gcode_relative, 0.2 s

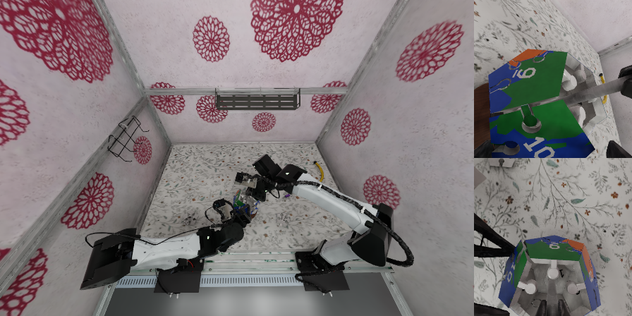R 238 8 197, 12 53 -84, 97 -22 0, 10. L 187 40 135, 82 -42 -38, -1 -68 73, 87. Camera -56 59 799, 64 0 -77, 0 -100 0

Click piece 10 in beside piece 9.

T1 G91 G1 X0.0 Y0.0 Z0.0 A0.0 B0.0 C0.0 S0.0
T2 G91 G1 X-4.4 Y2.2 Z2.4
